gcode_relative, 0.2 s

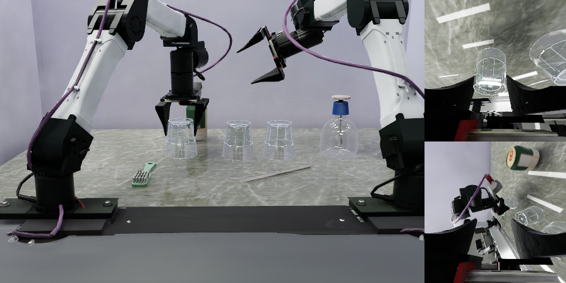R 457 -63 233, 24 88 -40, 7 -43 -90, 86. L 379 115 75, 7 -1 -100, -15 -99 0, 71. Camera -705 46 303, 97 -1 -23, -1 -100 0

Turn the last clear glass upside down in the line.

T1 G91 G1 X5.3 Y3.5 Z-3.2 A-1.1 B-5.5 C0.8 S86.4
T2 G91 G1 X0.4 Y0.3 Z-3.6 A0.0 B0.0 C0.0 S51.9
